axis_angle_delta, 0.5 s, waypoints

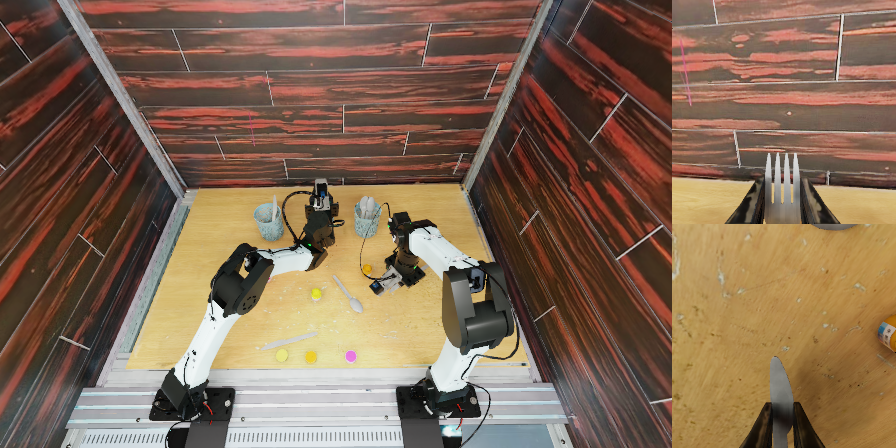R 301 -246 71, -1 -1 -100, 83 56 -1, 15. L 565 -6 201, 98 11 16, 12 -99 -3, 24. Camera -114 -63 881, 62 1 -78, -1 -100 -1

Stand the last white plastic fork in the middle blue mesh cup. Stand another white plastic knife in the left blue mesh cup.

right position: 0.0 0.0 0.0; gripper: 1.0
left position: -0.8 -0.1 -3.0; rotation: 0.90 -0.21 -0.37 1.2; gripper: 2.0
